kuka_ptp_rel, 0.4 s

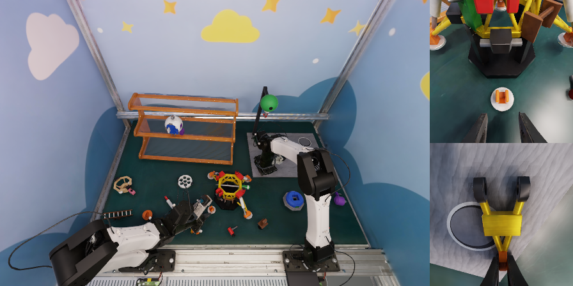R joints 18 123 91 -56 1 84, 386 -182 22, 1 -2 -100, -91 -41 0, 8. L joints -50 64 5 23 0 0, 178 95 45, 53 -62 -59, -76 -65 -1, 37. Camera -138 74 882, 64 -2 -77, 0 -100 2

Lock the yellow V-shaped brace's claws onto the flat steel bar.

R: PTP_REL {A1 0.00, A2 -1.22, A3 0.66, A4 -0.95, A5 -1.04, A6 -1.14}
R: GRIP(0.0)
L: PTP_REL {A1 2.37, A2 -3.98, A3 2.44, A4 -11.29, A5 8.37, A6 -2.95}
L: GRIP(37.9)
